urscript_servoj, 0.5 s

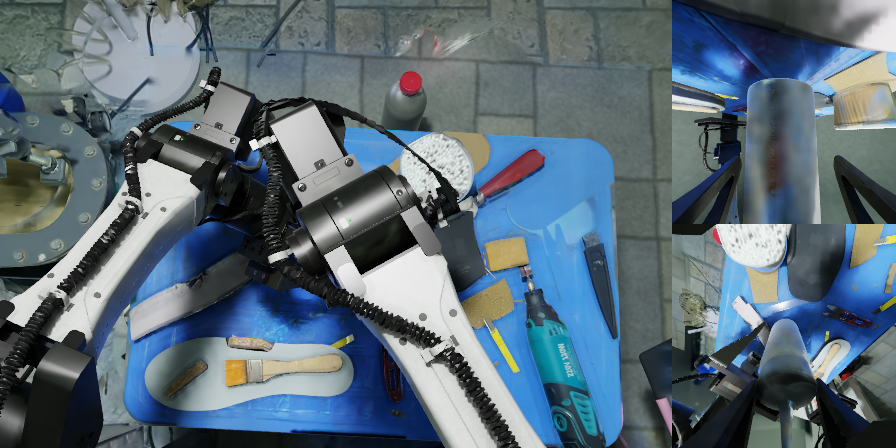R joints 33 106 102 -79 0 97, 311 -25 187, 10 7 -99, -89 -44 -13, 60. L joints -18 117 84 -55 52 -87, 324 -13 104, -22 -75 -62, 94 -34 8, 93. Camera 204 -33 826, 20 1 -98, 7 -100 0
servoj([0.5794, 1.8516, 1.7860, -1.3793, -0.0062, 1.6900]) # right
rq_move(93) # right
servoj([-0.3094, 2.0356, 1.4634, -0.9644, 0.9006, -1.5178]) # left
rq_move(2) # left

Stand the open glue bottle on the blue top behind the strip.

rq_move(122) # right
servoj([-0.3133, 2.0136, 1.4339, -0.9504, 0.8993, -1.5279]) # left
rq_move(82) # left
